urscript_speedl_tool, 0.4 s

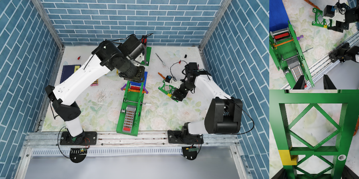R 275 795 426, -23 96 14, 54 1 84, 78. L 37 566 375, 47 87 15, 82 -36 -44, 31. Camera 890, 2 87 49, 100 -2 0

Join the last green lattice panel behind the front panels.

speedl(in_tool([0.017, 0.056, -0.042, -0.10, 0.37, -0.56]), a=5) # right
rq_move(154) # right
speedl(in_tool([0.000, -0.013, 0.013, -0.02, 0.00, 0.01]), a=5) # left
rq_move(172) # left
